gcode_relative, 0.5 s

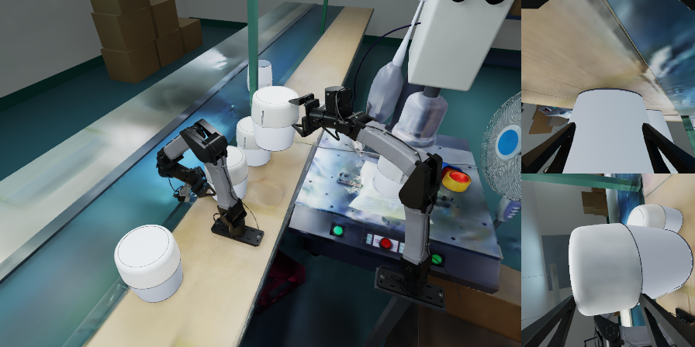R 276 194 403, 41 88 -25, -11 -22 -97, 87. L 136 500 64, 47 -45 -76, 68 73 -1, 92. Camera -615 -27 910, 70 28 -65, 36 -93 0

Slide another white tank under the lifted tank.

T1 G91 G1 X0.0 Y0.0 Z0.0 A0.0 B0.0 C0.0 S77.0
T2 G91 G1 X46.2 Y-45.4 Z-0.1 A0.0 B-0.1 C-4.3 S92.0
